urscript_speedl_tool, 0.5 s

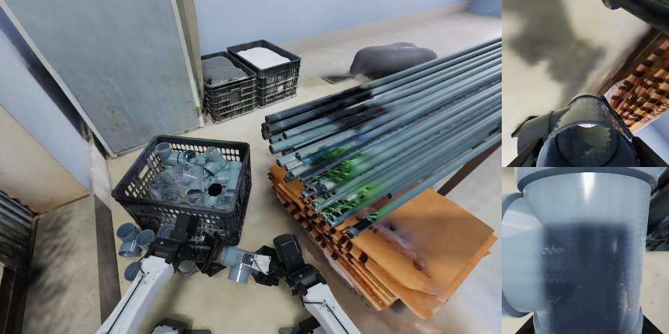R -4 770 255, -63 70 35, 25 -25 94, 67. L -101 713 265, 68 71 17, 39 -54 75, 74. Camera 888, -2 73 68, 100 3 0

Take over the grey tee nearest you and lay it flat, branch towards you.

speedl(in_tool([-0.116, -0.001, -0.066, 0.30, -0.44, -0.08]), a=5) # right
rq_move(108) # right
speedl(in_tool([-0.001, -0.019, -0.105, 0.21, 0.21, 0.20]), a=5) # left
rq_move(7) # left
